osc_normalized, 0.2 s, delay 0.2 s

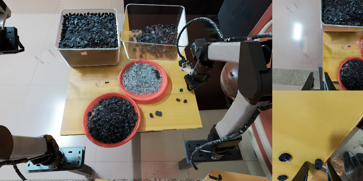R 286 -283 13, -1 0 -100, 45 -89 -1, 32. L 278 347 314, 48 -1 -88, 2 -100 2, 20. Camera -121 5 714, 50 -3 -87, -6 -100 0

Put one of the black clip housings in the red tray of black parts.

[0.000, 0.002, 0.005, 0.007, 0.000, -0.001, 0.47, 0.000, 0.000, 0.000, 0.000, 0.000, 0.000, 0.56]
